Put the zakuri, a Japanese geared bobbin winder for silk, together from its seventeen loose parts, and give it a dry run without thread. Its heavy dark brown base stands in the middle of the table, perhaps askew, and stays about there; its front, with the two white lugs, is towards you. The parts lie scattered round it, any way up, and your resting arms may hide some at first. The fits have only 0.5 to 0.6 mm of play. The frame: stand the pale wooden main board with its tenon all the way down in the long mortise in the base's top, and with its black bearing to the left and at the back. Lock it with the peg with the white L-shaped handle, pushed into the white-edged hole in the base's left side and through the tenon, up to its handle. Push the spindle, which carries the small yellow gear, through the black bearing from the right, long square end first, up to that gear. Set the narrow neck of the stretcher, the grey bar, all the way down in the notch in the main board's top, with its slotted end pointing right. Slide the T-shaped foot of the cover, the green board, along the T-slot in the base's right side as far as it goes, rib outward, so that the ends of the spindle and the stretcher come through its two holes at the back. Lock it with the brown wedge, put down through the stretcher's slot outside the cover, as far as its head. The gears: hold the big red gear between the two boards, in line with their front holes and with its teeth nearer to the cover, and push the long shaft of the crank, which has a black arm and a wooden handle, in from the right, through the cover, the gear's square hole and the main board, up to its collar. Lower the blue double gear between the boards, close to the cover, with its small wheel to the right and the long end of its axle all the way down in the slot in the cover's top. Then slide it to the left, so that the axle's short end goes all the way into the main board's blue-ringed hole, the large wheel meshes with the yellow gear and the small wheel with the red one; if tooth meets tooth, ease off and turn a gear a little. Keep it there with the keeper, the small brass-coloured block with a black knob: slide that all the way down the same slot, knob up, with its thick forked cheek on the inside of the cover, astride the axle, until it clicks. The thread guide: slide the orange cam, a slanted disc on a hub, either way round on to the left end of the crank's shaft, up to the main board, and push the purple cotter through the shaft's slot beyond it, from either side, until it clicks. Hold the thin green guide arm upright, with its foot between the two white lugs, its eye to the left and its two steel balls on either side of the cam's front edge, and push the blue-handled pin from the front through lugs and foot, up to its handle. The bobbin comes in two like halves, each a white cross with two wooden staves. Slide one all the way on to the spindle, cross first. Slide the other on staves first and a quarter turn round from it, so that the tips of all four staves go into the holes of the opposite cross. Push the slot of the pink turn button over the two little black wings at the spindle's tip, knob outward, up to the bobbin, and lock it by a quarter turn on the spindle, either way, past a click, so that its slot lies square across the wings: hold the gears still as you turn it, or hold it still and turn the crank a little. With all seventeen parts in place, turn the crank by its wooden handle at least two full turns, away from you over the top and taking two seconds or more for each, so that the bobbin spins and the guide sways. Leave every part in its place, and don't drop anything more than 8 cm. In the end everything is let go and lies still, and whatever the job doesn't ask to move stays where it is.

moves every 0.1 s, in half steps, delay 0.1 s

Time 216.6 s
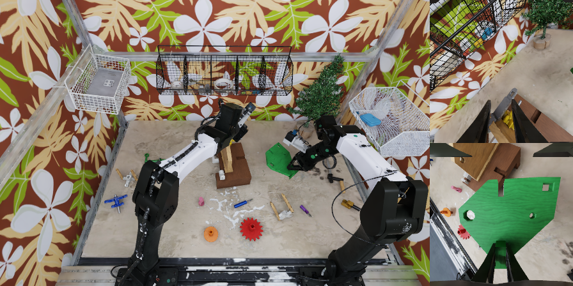C550 R569675368450586514570531564016 L526660411540553575571534438030

R457412494496526537490 L541502385380498414500
R472434500503514526490 L536488379376494420500
R478446505509506518490 L528478375371490429500
R482448507513500513490 L524464373368490434500
